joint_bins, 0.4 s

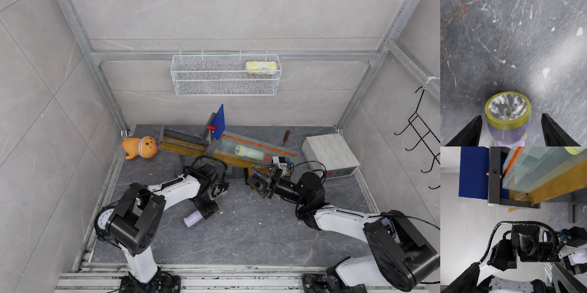R joints 27 82 28 57 -38 92, 299 -40 239, 44 90 4, 1 4 -100, 80. L joints -32 101 60 -44 1 19, 269 126 35, 6 -9 -99, -79 -61 0, 68. Camera -114 72 896, 63 0 -77, -1 -100 0

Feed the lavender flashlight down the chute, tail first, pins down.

128 128 128 128 128 128 221 128 129 127 129 128 128 70
